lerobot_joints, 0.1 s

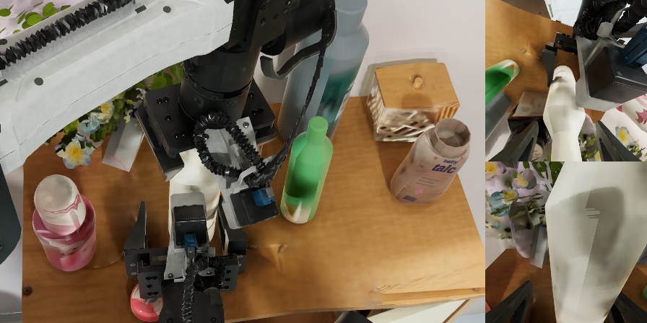R joints 64 140 63 73 41 3, 329 128 58, 91 41 -6, 41 -91 0, 80. L joints -31 123 121 -93 -2 106, 337 115 162, -6 8 -100, -68 73 10, 66. Camera -9 13 759, 51 9 -85, 29 -95 8
{"right_j1.pos": 64.4, "right_j2.pos": 140.5, "right_j3.pos": 63.0, "right_j4.pos": 72.7, "right_j5.pos": 40.5, "right_j6.pos": 3.2, "right_grip.pos": 85, "left_j1.pos": -31.0, "left_j2.pos": 123.0, "left_j3.pos": 120.7, "left_j4.pos": -92.8, "left_j5.pos": -2.2, "left_j6.pos": 106.2, "left_grip.pos": 70}

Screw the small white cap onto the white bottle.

{"right_j1.pos": 64.5, "right_j2.pos": 140.3, "right_j3.pos": 63.0, "right_j4.pos": 73.6, "right_j5.pos": 45.8, "right_j6.pos": 2.8, "right_grip.pos": 86, "left_j1.pos": -30.8, "left_j2.pos": 121.7, "left_j3.pos": 121.5, "left_j4.pos": -92.7, "left_j5.pos": -1.7, "left_j6.pos": 104.3, "left_grip.pos": 71}
